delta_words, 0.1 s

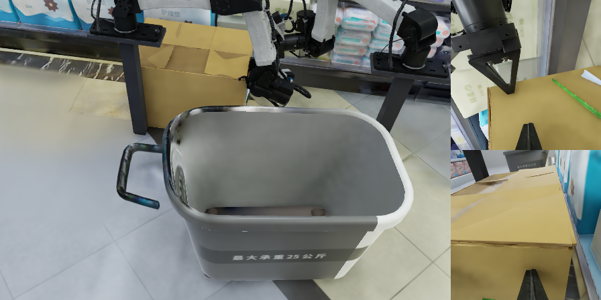R 152 959 1282, -99 16 -5, -3 14 99, 0. L 152 960 1183, 6 31 95, -6 95 -31, 0. Camera 1203, 3 76 64, 100 -4 0

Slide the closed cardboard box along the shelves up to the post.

R left 30 up 4 near 7 tipaway 3 ccw 2 tipleft 4 L left 44 down 11 away 7 tipleft 8
